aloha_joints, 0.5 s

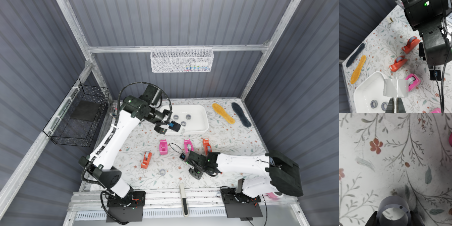R joints 64 82 42 -36 7 10, 131 -69 47, 20 18 -96, 80 -60 5, 35. L joints -32 91 113 -82 43 92, 219 30 360, -9 -77 -64, -72 49 -50, 4. Camera -121 66 886, 63 0 -77, -2 -100 -1
[-0.566, 1.588, 1.977, -1.433, 0.758, 1.604, 0.04, 1.122, 1.425, 0.734, -0.620, 0.114, 0.166, 0.37]

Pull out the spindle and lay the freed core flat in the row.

[-0.566, 1.588, 1.977, -1.433, 0.758, 1.604, 0.00, 1.118, 1.495, 0.714, -0.545, 0.075, 0.199, 0.32]
